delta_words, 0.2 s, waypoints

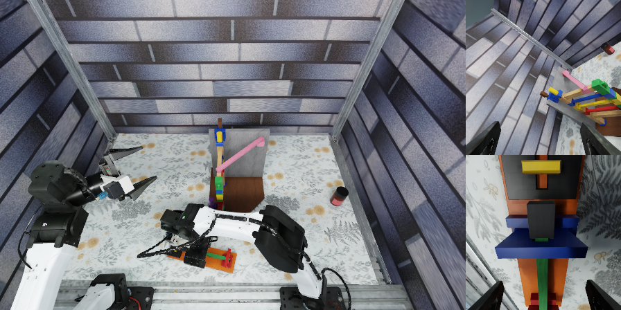R -102 824 259, 3 100 -1, 22 1 98, 87. L -221 467 359, 84 -1 54, 31 82 -48, 83. Camera 875, 0 77 64, 100 0 0

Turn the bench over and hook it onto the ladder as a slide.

R left 6 down 4 away 2 tipaway 0 open 7 L right 0 tipaway 0 open 1
